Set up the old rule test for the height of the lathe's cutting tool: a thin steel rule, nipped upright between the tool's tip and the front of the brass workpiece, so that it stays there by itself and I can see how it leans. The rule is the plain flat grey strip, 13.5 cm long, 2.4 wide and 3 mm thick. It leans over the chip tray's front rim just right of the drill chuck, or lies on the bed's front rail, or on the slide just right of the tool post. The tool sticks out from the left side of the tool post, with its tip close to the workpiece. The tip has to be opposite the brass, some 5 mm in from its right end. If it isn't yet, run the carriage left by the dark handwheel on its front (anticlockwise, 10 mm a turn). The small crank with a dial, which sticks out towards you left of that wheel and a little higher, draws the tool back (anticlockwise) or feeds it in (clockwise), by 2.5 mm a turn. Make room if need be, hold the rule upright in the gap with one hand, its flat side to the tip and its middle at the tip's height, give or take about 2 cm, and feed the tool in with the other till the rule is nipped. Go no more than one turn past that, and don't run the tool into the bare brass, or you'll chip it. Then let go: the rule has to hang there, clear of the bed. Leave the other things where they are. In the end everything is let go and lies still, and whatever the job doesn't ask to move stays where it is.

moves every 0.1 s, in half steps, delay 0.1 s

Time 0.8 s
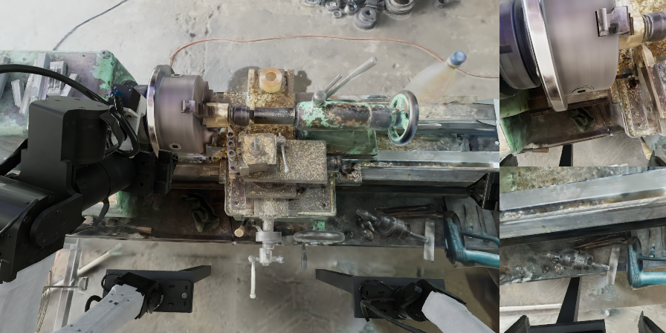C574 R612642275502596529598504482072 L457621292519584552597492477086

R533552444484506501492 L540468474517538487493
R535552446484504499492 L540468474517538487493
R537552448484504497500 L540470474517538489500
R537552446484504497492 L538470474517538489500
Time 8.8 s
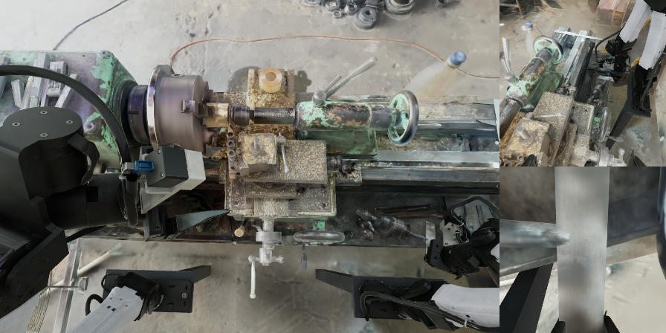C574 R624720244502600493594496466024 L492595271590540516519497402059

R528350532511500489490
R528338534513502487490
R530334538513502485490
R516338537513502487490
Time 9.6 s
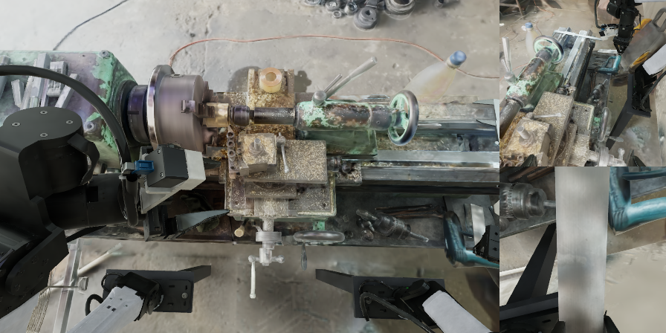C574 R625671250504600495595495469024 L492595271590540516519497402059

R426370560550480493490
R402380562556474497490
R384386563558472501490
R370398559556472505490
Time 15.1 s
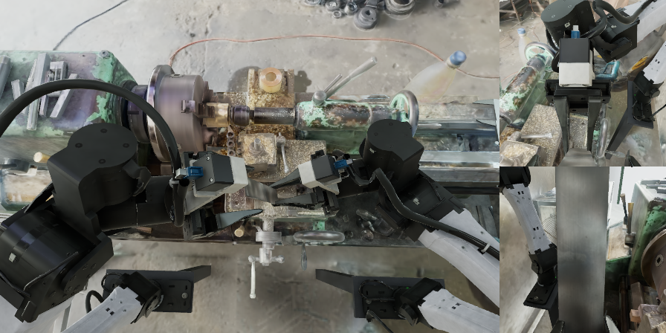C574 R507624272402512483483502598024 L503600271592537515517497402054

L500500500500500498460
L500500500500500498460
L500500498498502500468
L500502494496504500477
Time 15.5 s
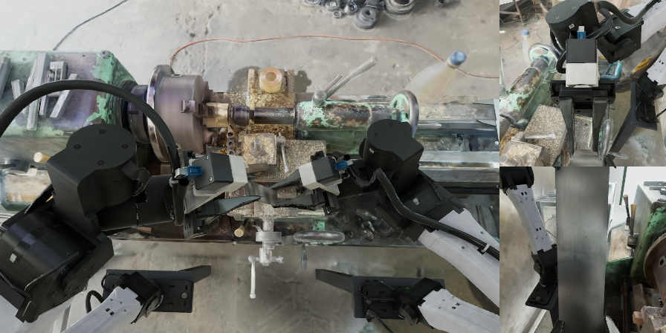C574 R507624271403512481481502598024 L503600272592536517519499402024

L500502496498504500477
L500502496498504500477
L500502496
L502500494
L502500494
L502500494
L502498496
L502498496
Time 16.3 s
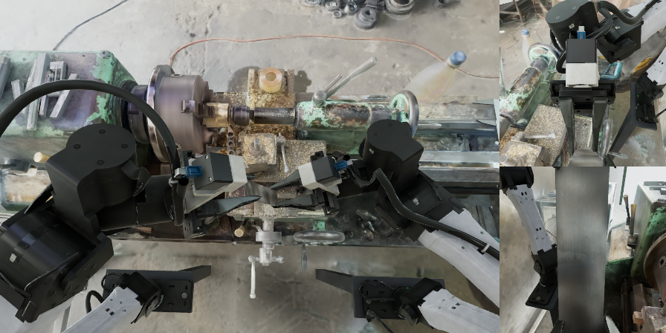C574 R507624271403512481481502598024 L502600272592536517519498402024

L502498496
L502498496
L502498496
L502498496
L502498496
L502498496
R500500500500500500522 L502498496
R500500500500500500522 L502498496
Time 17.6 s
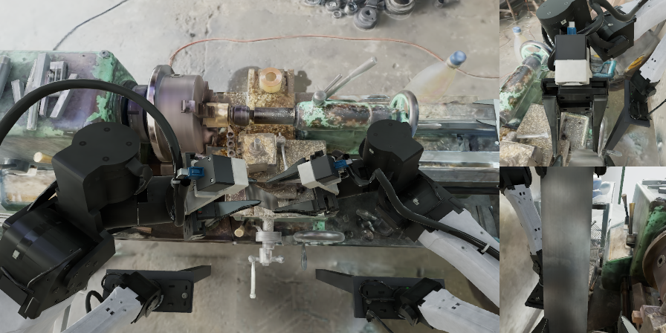C574 R506624272402512482482503598045 L503601270592537513515496401024

R560500497506496496505 L496498506
R556496497508494498500 L496498508
R533490480526482500500 L489498521500480504490
R516498461535472492500 L484500537498464508490
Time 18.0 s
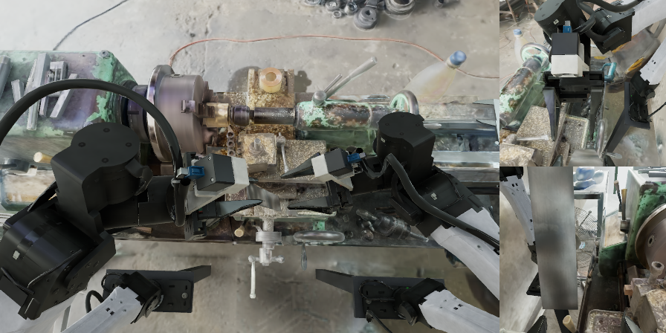C574 R514626274403518485486507599049 L503600270592536513516496401024

R509508456545466491500 L479498551495450510490
R500516462555464491500 L475496559495442510490
R496528466555464487500 L470490564495438510490
R496532464553464485500 L466484566497436510490
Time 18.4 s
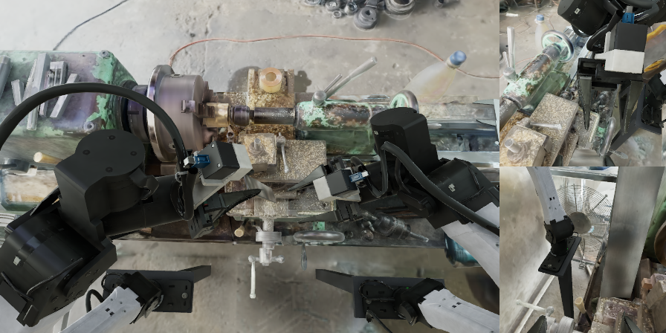C574 R516627267408531476474497596049 L502602275587541528534493406024

R496534466551466485500 L464484568497434510490
R498538466547468483500 L466492572495434512490
R498540464543468480500 L466498576493432514490
R500540464539470476500 L464496576493430514490
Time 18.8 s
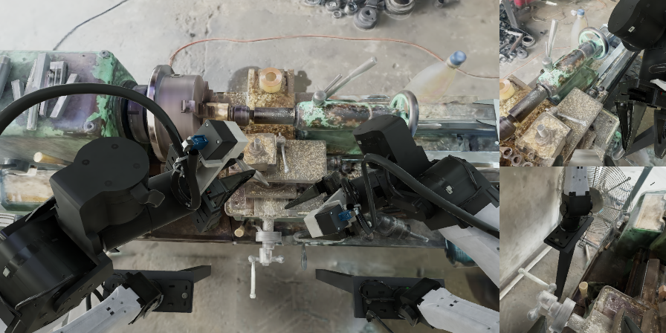C574 R516631261417547471457478588049 L499601282575546547557492418024

R500540464537470476500 L460492576495430512490
R502540464538472474500 L458488574497430512490
R504542464536472474500 L456488572499430512490
R506540462536472474500 L458488572499432512490
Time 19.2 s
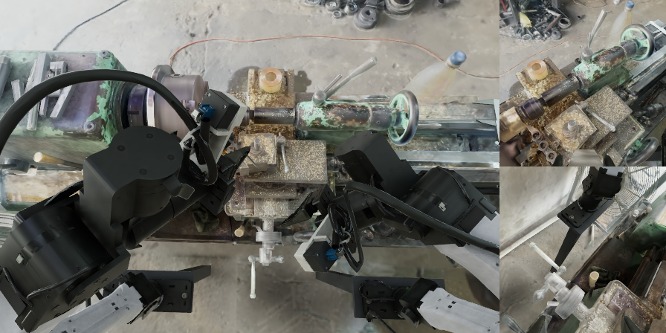C574 R516636255428564471442468575049 L496602290556555563578492438024

R508538462534472474500 L458490570499432512490
R508534462536474474500 L458490568501432512490
R510532463536474474500 L460498576497434512490
R512530463536474472500 L459504586495434510490
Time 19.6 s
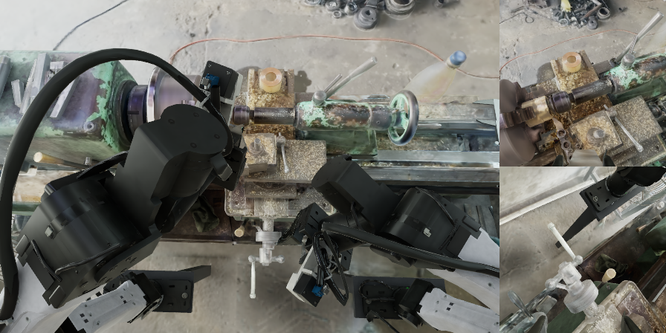C574 R516641249442578475427465559049 L493602298533562572592496462024

R512526467533478476500 L464516594494440508490
R512522473529480478500 L464528598492446508490
R513522477525484479500 L465528590492452508490
R514524473527482478500 L468516562496466506490
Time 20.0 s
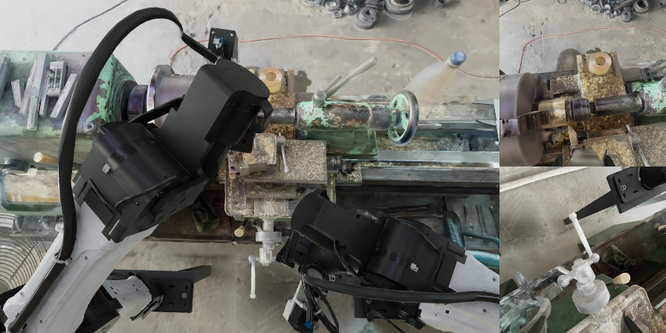C574 R517645244455588484417466544049 L492607310513569571599497485024

R512528469529478476500 L472500538504478504490
R512530467532476472500 L471490520506484504490
R512534469534476470500 L471486516508488506490
R509528482523484477500 L471488516508488506490
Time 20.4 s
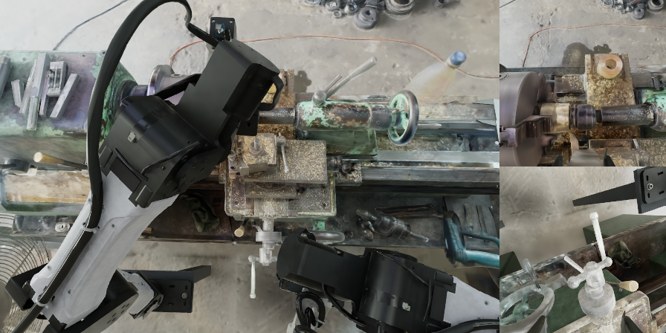C574 R517648238467594494409469528049 L491610314508571570600497492024

R511528487521488479500 L473492516506488508490
R511528485521488479500 L475492515506490506490
R511530477519486477500 L485496511504494506490
R511526485513492481500 L494502508
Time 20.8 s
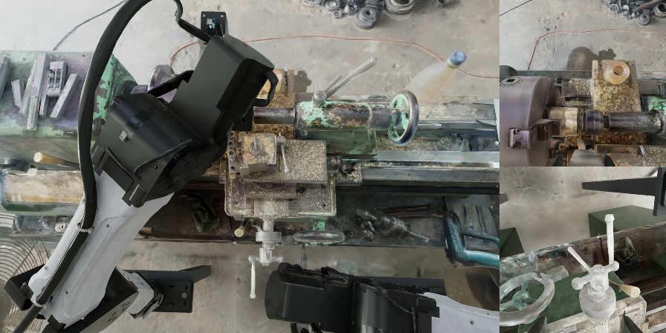C574 R517650235474597504405474515049 L488608316504569572600498496024

R511522491511494483500 L500504504
R509522488511494485500 L502504502
R507522484511492483500
R509524482511492483500
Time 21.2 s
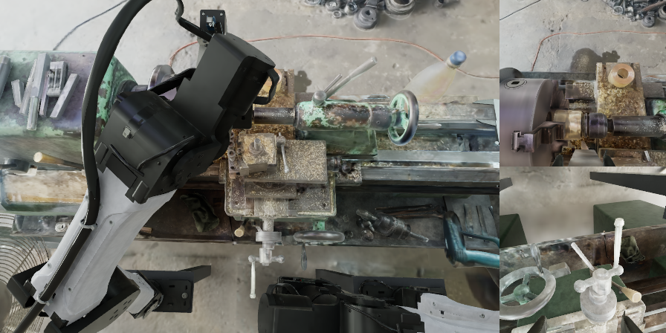C574 R517652233479597510403478510049 L488608316502569572600500498024

R509522482511492483500
R509518486509494486500
R508516492505496488500
R510512497501498490500
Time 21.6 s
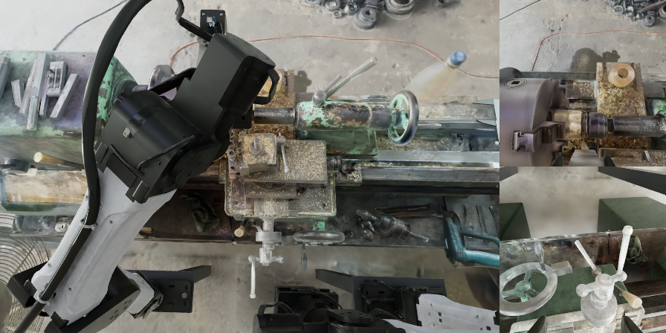C574 R517653231483597516402482505049 L488608316502569572600500498024

R510512495499500490500
R508512494498498492500
R506514492498498492500
R506512494498498494500
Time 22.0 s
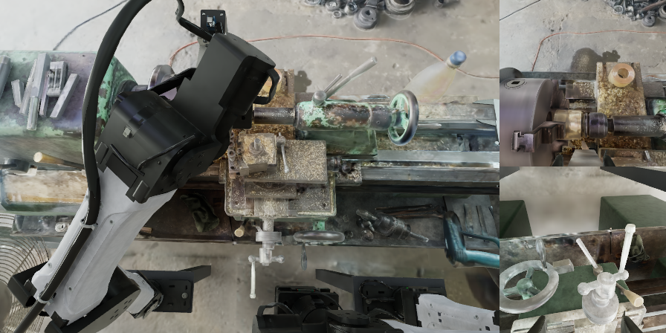C574 R518654231484597516401483504049 L488608316502569572600500498024

R506510494498500494500
R506508496
R504506496
R502504498
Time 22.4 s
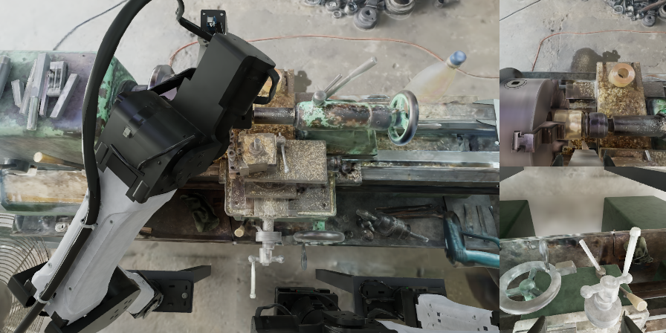C574 R518655231486598516401486504049 L488608316502569572600500497024

R502504498
R502504498
R502504498
R502504498
R504502500
R502502500
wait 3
R511528511500500508500
R523552519501498516500
R533560526501498524500
R536550530500498528500
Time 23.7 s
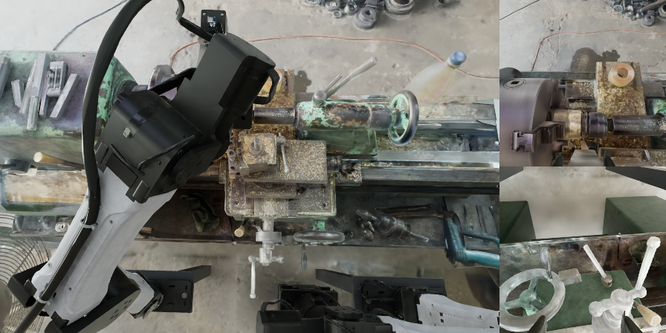C574 R521663232484597517401483505049 L488608316502569572600500497024

R534550532500496530500
R532554528500496526500
R533558526500494526500
R531558526500494526500
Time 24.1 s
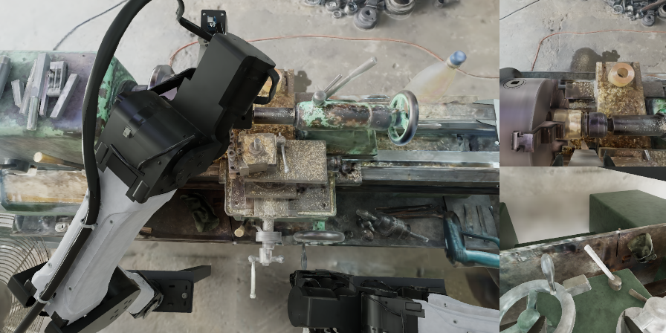C574 R527674237470594518405468506049 L488608316502569572600500497024

R531558526500494526500
R523560523500492526500
R517560521500492526500
R513552515501490522500
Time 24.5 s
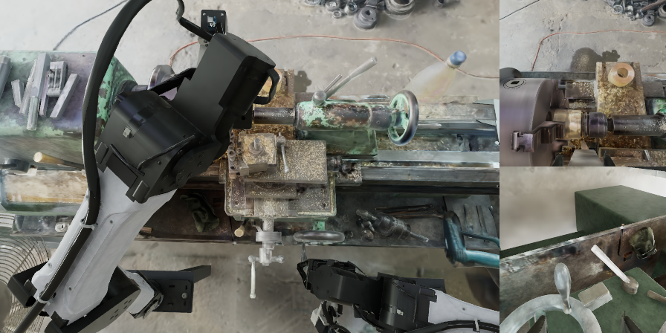C574 R532687243457588519411455507049 L488608316502569572600500497024

R500544506499490514500
R484532501499490510500
R480526501500494506500
R484524501
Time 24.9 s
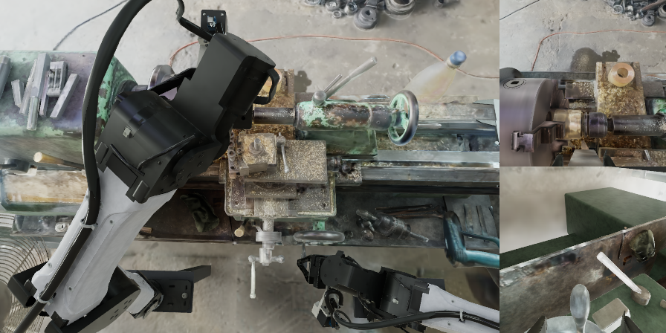C574 R532695244450585518414449505049 L488608316502569572600500497024

R484518503
R486512503
R486508503
R486508503
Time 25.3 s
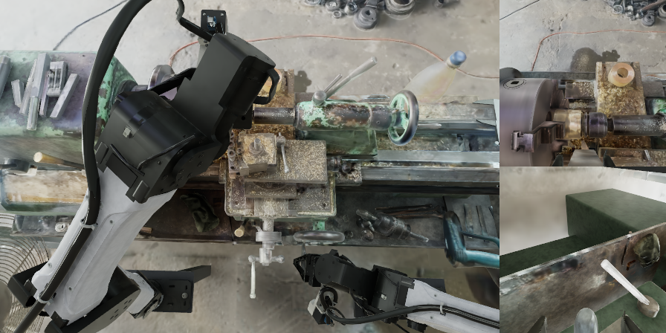C574 R531700245451585517414449505049 L488608316502569572600500497024

R484508501
R486508501
R488502501
R490498501
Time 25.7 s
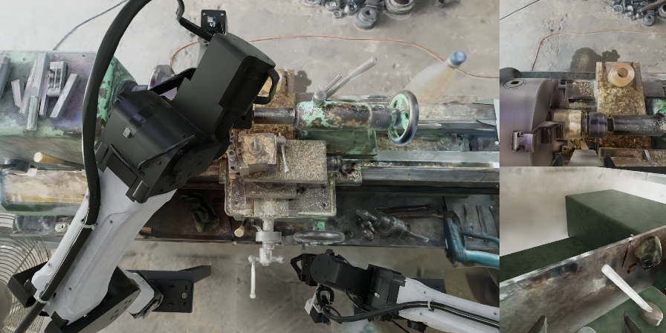C574 R530702245451585517414449504049 L488608316502569572600500497024

R490494501
R492492502
R492492504
R492492504
R492492504
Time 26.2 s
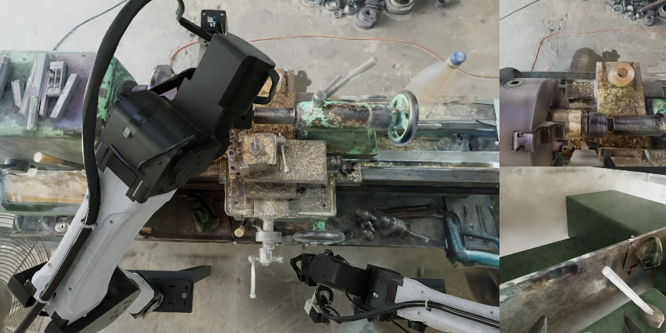C574 R529702245450585517414449504049 L488608316502569572600500497024

R496494502
R496496502
R496496502
R498496502
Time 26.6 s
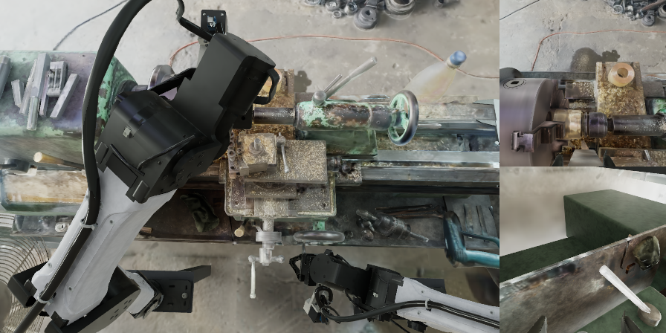C574 R529702245450585517415448504049 L488608316502569572600500497024

hold
hold
R498498500500500500471
R500498500500500500471
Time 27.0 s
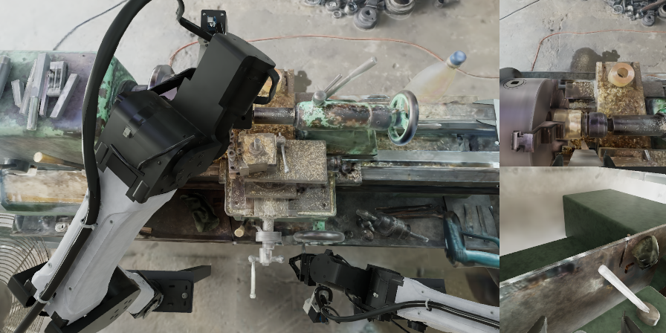C574 R528702245449584517415448504042 L488608316502569572600500497024

R500498500500500500486
hold
hold
hold
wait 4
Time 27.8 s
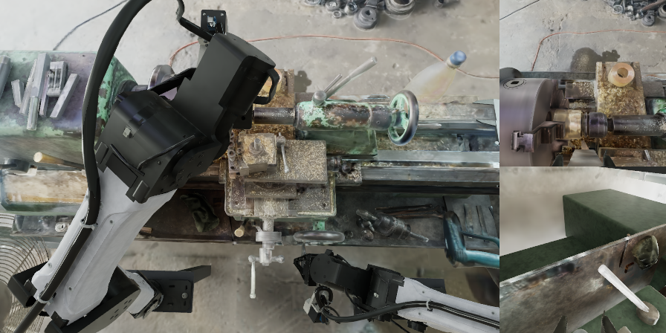C574 R529702245449584517415448504021 L488608316502569572600500497024

R500500500
R504502500
R510508501500500496500
R516514501500500492500
R520518499501500488500
R522520499501500486500
R522522501501500486500
R524524501501498486500
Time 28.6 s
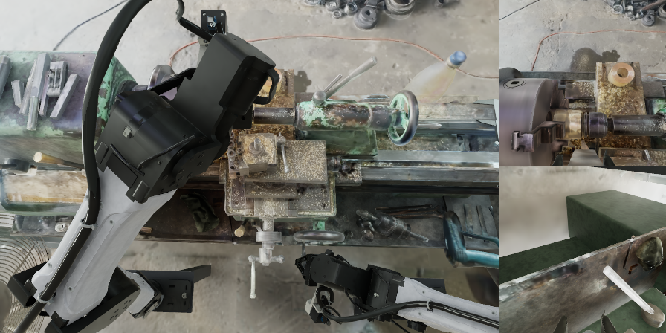C574 R530702244451586517414450504021 L488608316502569572600500497024

R526526502501498484500
R526526502499500484500
R524524499499500484500
R524524499499500486500
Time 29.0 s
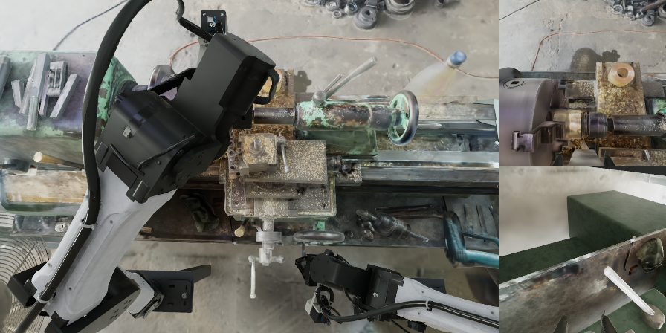C574 R530702244451586516413450504021 L488608316502569572600500497024

R524524499499500486500
R524524499501500486500
R524524499501500486500
R524522499501500488500
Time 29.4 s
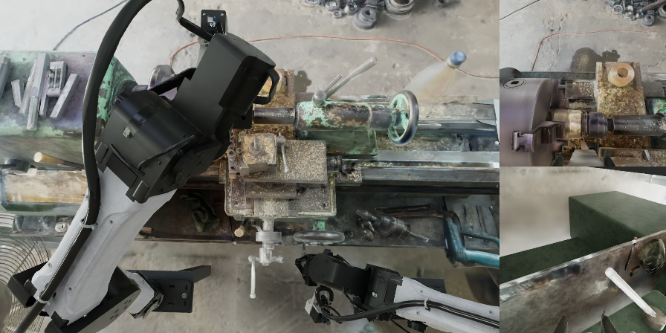C574 R530703244453587516413452503021 L488608316502569572600500497024

R520518499501500490500
R518514499500500492500
R514510499
R512510499
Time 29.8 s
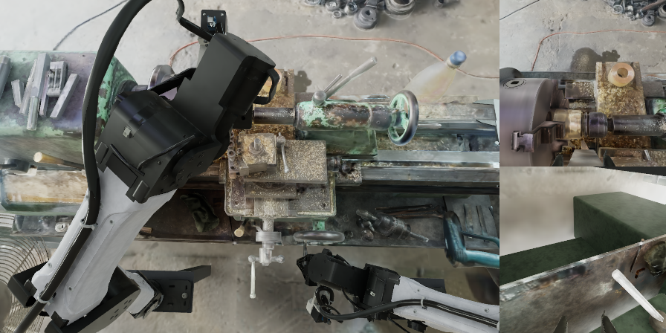C574 R531704244455588516411454503021 L488608316502569572600500497024

R512508499
R518510499499502490500
R522512497499502486500
R524512497499502484500
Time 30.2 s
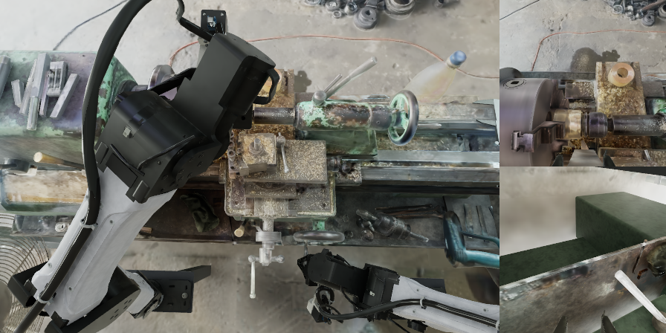C574 R532705244457589516410456503021 L488608316502569572600500497024

R526512500499502482500
R526512502501502482500
R522510501501502486500
R516506501502502492500
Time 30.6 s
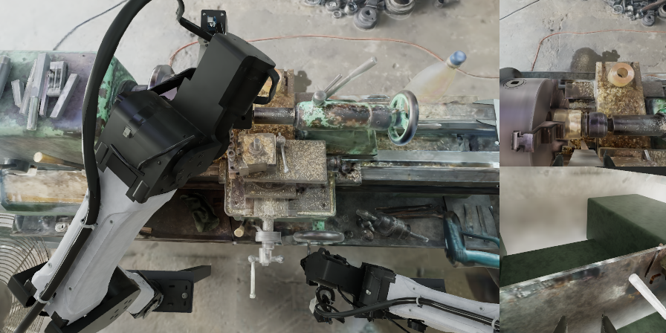C574 R534706244464592515407463503021 L488608316502569572600500497024

R512504503502502494500
R508504502
R508502502
R506502502
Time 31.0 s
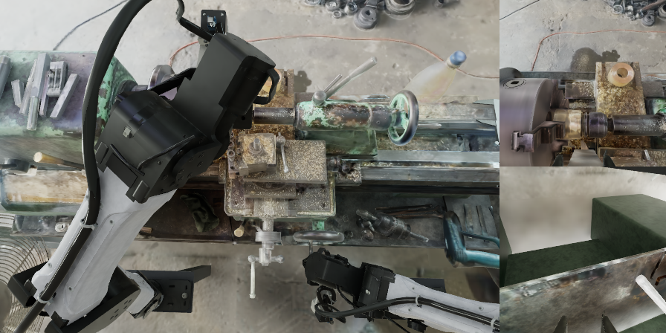C574 R535707244466593515406465503021 L488608316502569572600500497024

R506502502
R504502502
R504502502
R518504503501502486500
R532506502501502476500
R542504502502502468500
R546502503502502466500
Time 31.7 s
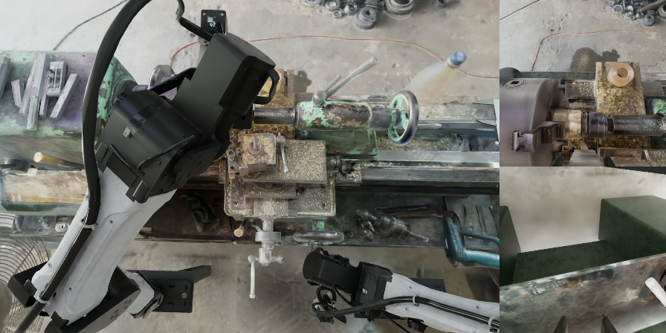C574 R538707244473595514404472504021 L488608316502569572600500497024

R546496503502500464500
R546494503502500464500
R546488505504500464500
R546484505504500464500
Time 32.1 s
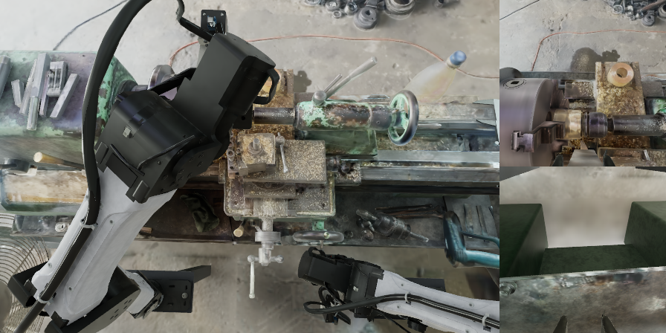C574 R544706244492599513400491504021 L488608316502569572600500497024

R544480505504502466500
R544478505504502466500
R542474504504502466500
R542470504504502466500
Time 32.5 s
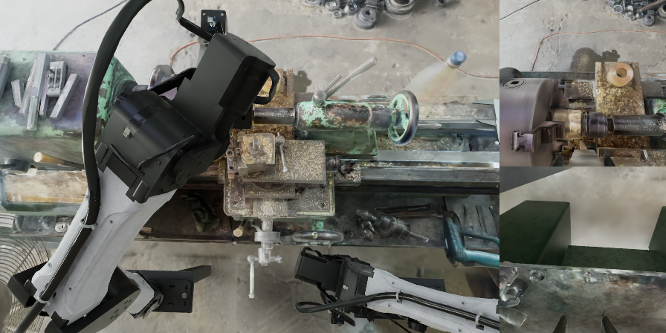C574 R550703243510599512400509502021 L488608316502569572600500497024

R540468504506502466500
R538466504506504466500
R536464506506504468500
R534464504506504472500
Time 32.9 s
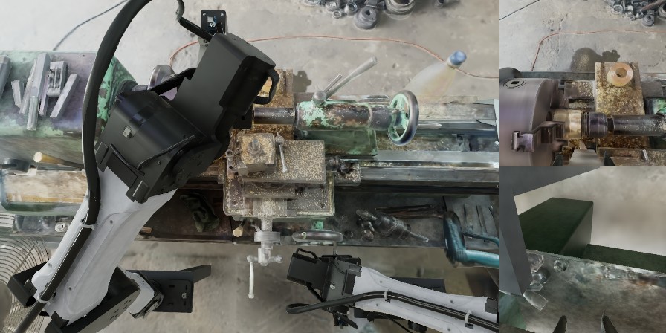C574 R553698243525596512403525501021 L488608316502569572600500497024

R528462504505504476500
R524460503505504480500
R524468503505504484500
R522478503507504488500
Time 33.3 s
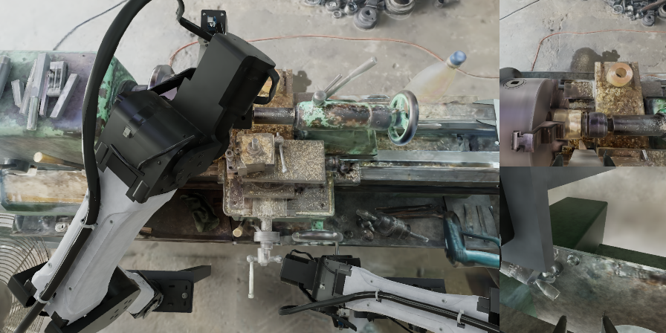C574 R554694243533594512406533501022 L488608316502569572600500497024

R524484503507504490500
R524486503505502490500
R524486503505502490500
R524486503505502490500
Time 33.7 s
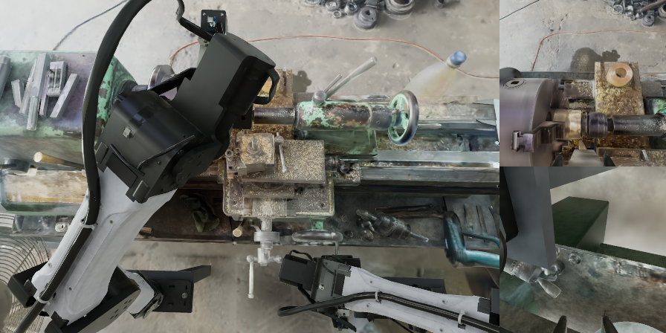C574 R553694243533593513406534501022 L488608316502569572600500497024

R524486503505502490500
R524486503505502490500
R518484503506502504500
R512484505505502520500
R508484504506504534500
R506482504504504538500
R504482504504502540500
R502482504504502540500
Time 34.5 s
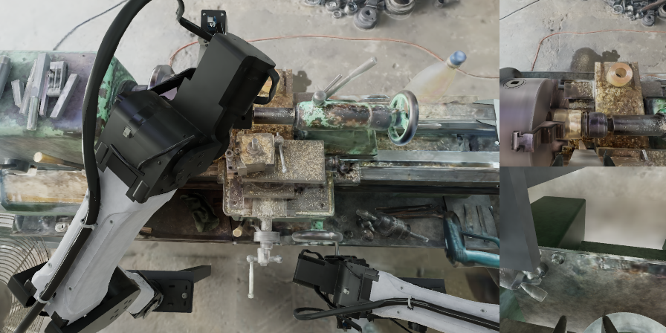C574 R552693243514598513401514502022 L488608316502569572600500497024

R502482504504502540500
R502482504504504540500
R500484504504504540500
R500484506506504540500
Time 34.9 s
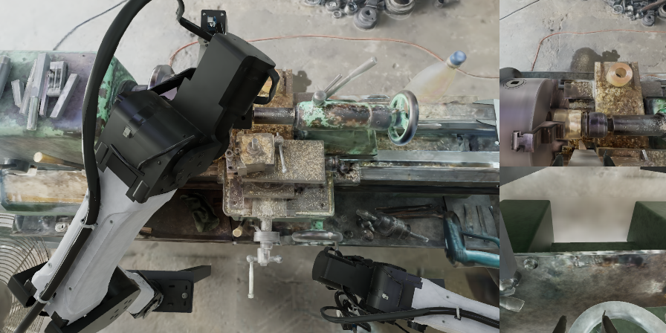C574 R549692243489599513401489502022 L488608316502569572600500497024

R496488506506504540500
R494488506504504542500
R492490506504504542500
R490490505503502544500
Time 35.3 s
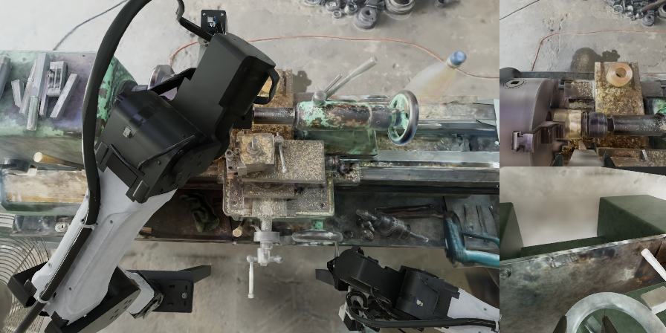C574 R548691243466593515406465503021 L488608316502569572600500497024

R484472507502502526500
R476452507501502510500
R473454508
R473458510506502508500
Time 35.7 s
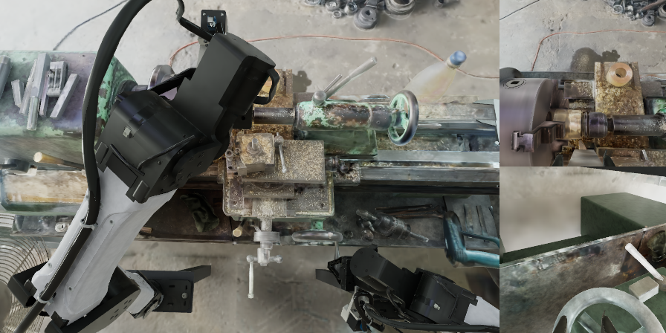C574 R548690243457589514410457504021 L488608316502569572600500497024

R473462512507502514500
R473462512505502514500
R473462512505502514500
R471460512505502514500
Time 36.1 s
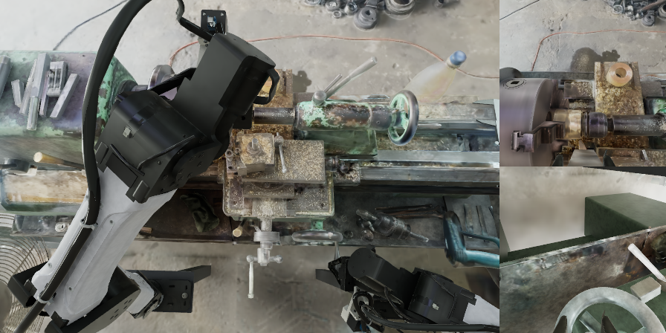C574 R548689243459590514409458504021 L488608316502569572600500497024

R475466511505502514500
R480476505503500512500
R482478505503500510500
R482482503502498508500
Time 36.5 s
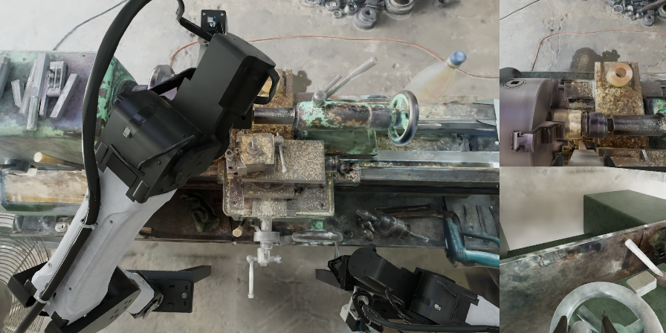C574 R547688244459590516410457505021 L488608316502569572600500497024

R484482503502498508500
R486484505504498508500
R486484505504498506500
R486486505504498506500
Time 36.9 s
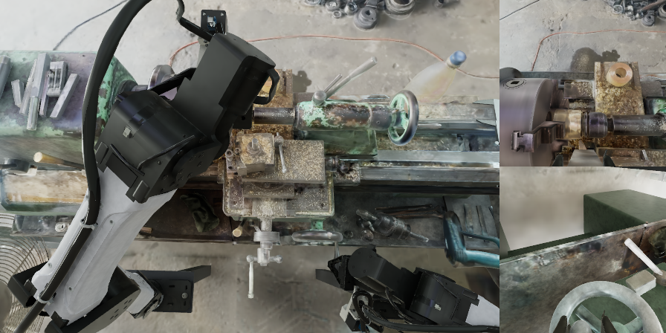C574 R547688244459590516410457506021 L488608316502569572600500497024

R476476505504498502500
R466468504502498496500
R468470506
R470474504502498508500
R472478504503498514500
